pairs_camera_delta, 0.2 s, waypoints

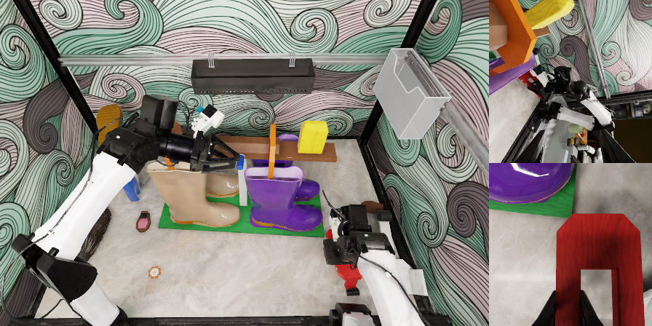R 267 266 821, 1 37 93, 100 -5 1, 21. L -28 -5 626, 96 23 14, 21 -27 -94, 53. Camera 888, -1 -64 -77

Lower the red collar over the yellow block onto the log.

R: position x=-13 y=-7 z=-7 rotation rx=+0.7 ry=-4.4 rz=-6.7 grip=-21 | L: position x=-4 y=+27 z=+7 rotation rx=+4.9 ry=+2.9 rz=+1.9 grip=-8
